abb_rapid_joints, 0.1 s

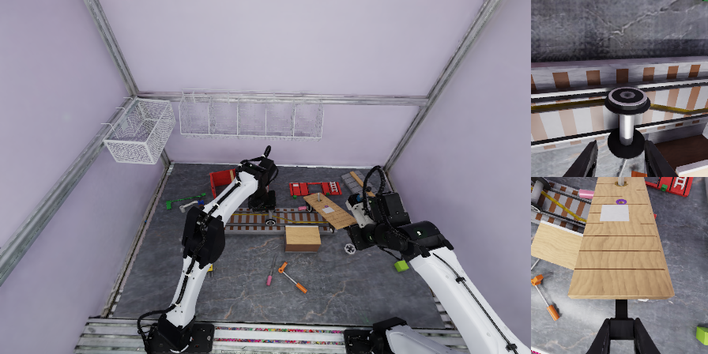R joints 16 67 69 -62 -2 -5, 268 -222 217, 46 17 -87, 35 -94 0, 20. L joints -28 133 125 -74 10 -31, 412 50 98, 3 -22 -97, 4 -97 22, 39. Camera -51 50 859, 64 1 -77, 3 -100 1
T_ROB_R: MoveAbsJ [15.9,67.2,68.9,-62.4,-1.8,-4.8], vmax, fine, tool0;
T_ROB_R: g_MoveTo 19.8;
T_ROB_L: MoveAbsJ [-28.4,133.1,124.7,-73.7,10.4,-30.6], vmax, fine, tool0;
T_ROB_L: g_MoveTo 39.0;

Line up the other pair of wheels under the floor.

T_ROB_R: g_MoveTo 0.0;
T_ROB_L: MoveAbsJ [-34.2,119.9,110.0,-60.9,-2.8,-32.6], vmax, fine, tool0;
T_ROB_L: g_MoveTo 56.5;
